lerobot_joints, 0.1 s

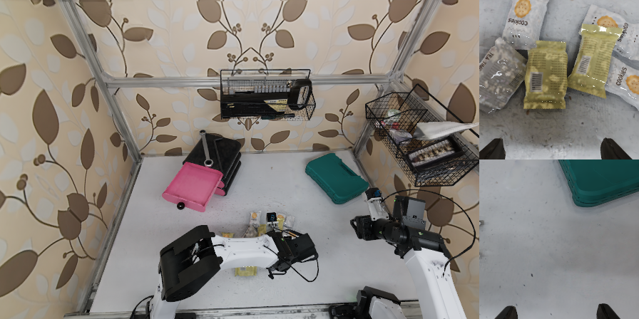R joints -19 47 42 -48 -15 -19, 235 -339 180, 64 5 -76, 8 -100 0, 55. L joints -72 112 76 -41 -34 -71, 216 -47 80, 59 -1 -81, 4 -100 4, 69. Camera -127 76 870, 69 -2 -72, -4 -100 0
{"right_j1.pos": -18.8, "right_j2.pos": 46.5, "right_j3.pos": 42.1, "right_j4.pos": -47.6, "right_j5.pos": -14.7, "right_j6.pos": -18.5, "right_grip.pos": 61, "left_j1.pos": -71.5, "left_j2.pos": 111.6, "left_j3.pos": 75.8, "left_j4.pos": -40.8, "left_j5.pos": -34.0, "left_j6.pos": -71.0, "left_grip.pos": 77}

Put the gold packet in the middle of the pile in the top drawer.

{"right_j1.pos": -18.8, "right_j2.pos": 46.5, "right_j3.pos": 42.1, "right_j4.pos": -47.6, "right_j5.pos": -14.7, "right_j6.pos": -18.5, "right_grip.pos": 62, "left_j1.pos": -67.8, "left_j2.pos": 115.6, "left_j3.pos": 71.8, "left_j4.pos": -30.8, "left_j5.pos": -31.6, "left_j6.pos": -64.1, "left_grip.pos": 77}
